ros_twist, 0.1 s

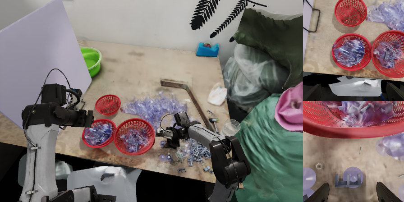R 328 -54 44, 4 56 -83, 100 1 6, 68. L 273 326 317, 50 0 -87, 1 -100 1, 92. Camera -68 3 879, 64 4 -77, 8 -100 1

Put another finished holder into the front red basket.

right_twist: {linear: {x: -0.001, y: 0.000, z: -0.003}, angular: {x: 0.00, y: 0.00, z: 0.00}}
right_gripper: {position: 0.069}
left_twist: {linear: {x: 0.000, y: 0.000, z: 0.000}, angular: {x: 0.00, y: 0.00, z: 0.00}}
left_gripper: {position: 0.092}
